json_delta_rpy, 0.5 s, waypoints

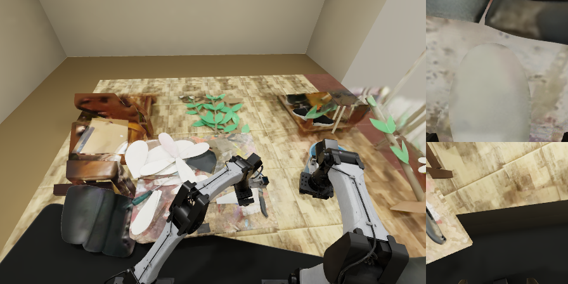R 286 -330 179, 11 -4 -99, -30 -95 1, 44. L 355 -115 20, 2 -15 -99, -98 -20 1, 92. Camera -48 12 838, 66 1 -75, 1 -100 0

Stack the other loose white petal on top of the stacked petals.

{"right": {"position": {"x": 0.2, "y": -0.3, "z": -0.3}, "rotation": {"roll": 0.1, "pitch": -0.3, "yaw": -0.1}, "grip": 0.47}, "left": {"position": {"x": -4.0, "y": -2.1, "z": -40.0}, "rotation": {"roll": -0.1, "pitch": 1.7, "yaw": 0.0}, "grip": 0.99}}
